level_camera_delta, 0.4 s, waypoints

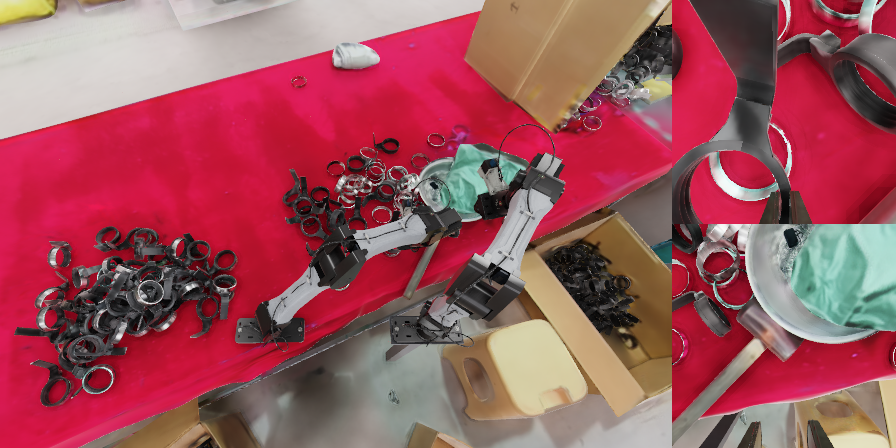R 400 736 457, -10 90 43, 97 -1 24, 27. L 216 901 441, -9 91 40, 99 3 14, 7. Camera 978, 0 88 48, 100 0 0

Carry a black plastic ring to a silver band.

R501504503501498502499 L495499509507499500493
